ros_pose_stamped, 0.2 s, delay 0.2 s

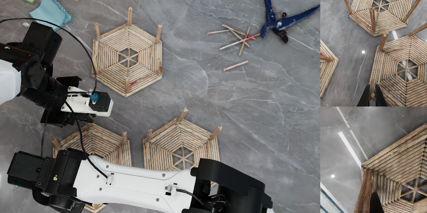R 125 130 30, 6 11 -99, 89 -46 0, 0. L 274 102 80, -14 -57 -81, -96 26 -2, 10. Camera 0 2 875, 35 -6 -94, -2 -100 5
right_pose: {position: {x: 0.1247, y: 0.1304, z: 0.0302}, orientation: {x: -0.854, y: -0.517, z: -0.053, w: 0.031}}
right_gripper: {position: 0.0000}
left_pose: {position: {x: 0.2738, y: 0.1023, z: 0.0799}, orientation: {x: 0.575, y: -0.757, z: 0.195, w: 0.240}}
left_gripper: {position: 0.0096}

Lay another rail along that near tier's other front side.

right_pose: {position: {x: 0.1242, y: 0.1126, z: 0.1342}, orientation: {x: -0.854, y: -0.501, z: -0.111, w: 0.084}}
right_gripper: {position: 0.0170}
left_pose: {position: {x: 0.2738, y: 0.1024, z: 0.0798}, orientation: {x: 0.575, y: -0.757, z: 0.195, w: 0.240}}
left_gripper: {position: 0.0067}
